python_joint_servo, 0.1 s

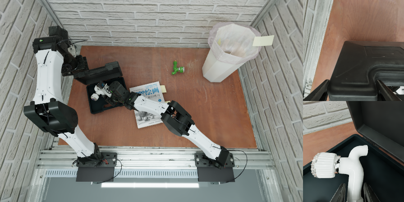R joints 58 152 122 0 -7 -4, 357 300 49, 35 79 -51, 91 -41 -1, 26. L joints 11 111 116 -81 -2 -7, 405 386 220, 24 7 -97, 30 -95 0, 73. Camera -12 37 844, 38 -1 -92, 0 -100 2
right.servo_j([1.019, 2.659, 2.125, 0.001, -0.118, -0.070])
right.gripper.move(0.026)
left.servo_j([0.191, 1.931, 2.018, -1.410, -0.033, -0.118])
left.gripper.move(0.073)

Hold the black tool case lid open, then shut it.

right.servo_j([1.024, 2.678, 2.123, 0.030, -0.134, -0.083])
right.gripper.move(0.039)
left.gripper.move(0.070)
